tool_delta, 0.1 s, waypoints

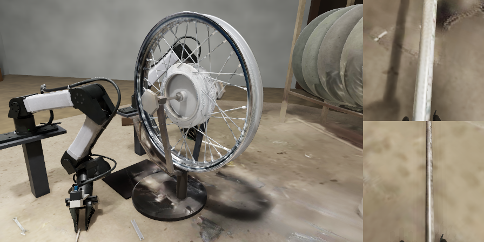R -306 579 607, 15 62 -77, -98 0 -19, 24. L 93 498 1161, 53 81 -23, -40 0 -91, 16. Camera 593, 1 33 95, 100 -3 0

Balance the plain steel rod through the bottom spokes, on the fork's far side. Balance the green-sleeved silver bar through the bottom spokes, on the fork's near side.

R497503506499498499499 L501501500501500500484
